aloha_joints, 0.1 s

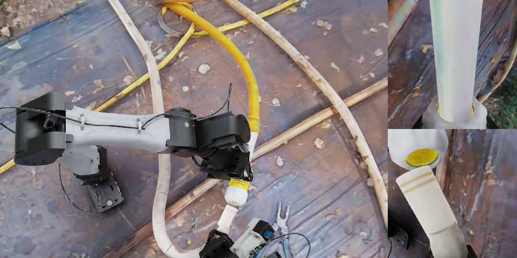R joints 2 67 48 -62 -34 -8, 198 -92 140, 11 57 -82, 26 -81 -53, 25. L joints -21 83 53 -26 22 -77, 312 5 131, 35 -54 -76, 63 -47 62, 46. Camera 150 -75 1003, 13 25 -96, 89 -45 0
[-0.374, 1.453, 0.933, -0.454, 0.387, -1.341, 0.50, 0.037, 1.169, 0.841, -1.082, -0.600, -0.142, 0.27]

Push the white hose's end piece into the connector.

[-0.374, 1.453, 0.932, -0.454, 0.386, -1.341, 0.00, 0.031, 1.173, 0.832, -1.093, -0.581, -0.153, 0.00]
